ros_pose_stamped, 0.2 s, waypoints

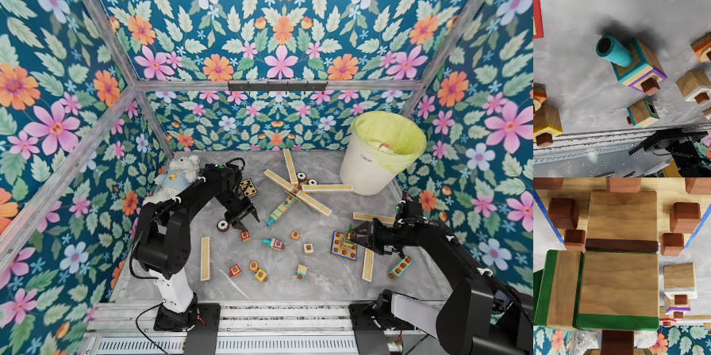R 229 -251 114, 29 66 -70, -94 34 -6, 30. L 267 113 132, -30 -53 -79, 54 -78 32, 50. Camera -46 62 799, 62 0 -78, 0 -100 0
right_pose: {position: {x: 0.2289, y: -0.2505, z: 0.1142}, orientation: {x: -0.537, y: 0.748, z: 0.200, w: 0.335}}
right_gripper: {position: 0.0301}
left_pose: {position: {x: 0.2668, y: 0.1126, z: 0.1319}, orientation: {x: 0.916, y: 0.238, z: -0.222, w: 0.234}}
left_gripper: {position: 0.0503}

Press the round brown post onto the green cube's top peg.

right_pose: {position: {x: 0.2288, y: -0.2506, z: 0.1141}, orientation: {x: -0.538, y: 0.748, z: 0.200, w: 0.334}}
right_gripper: {position: 0.0000}
left_pose: {position: {x: 0.2669, y: 0.1126, z: 0.1318}, orientation: {x: 0.916, y: 0.238, z: -0.222, w: 0.234}}
left_gripper: {position: 0.0510}
